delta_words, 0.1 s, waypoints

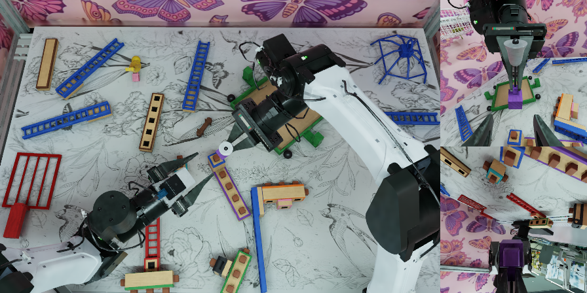R 13 671 289, -70 63 -33, 60 28 -75, 7. L -39 683 255, 78 1 63, 60 29 -75, 46. Camera 866, 0 92 40, 100 0 0

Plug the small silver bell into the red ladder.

R left 4 up 18 near 6 tipnear 2 cw 1 tipleft 1 close 7 L up 1 tipaway 0 close 1
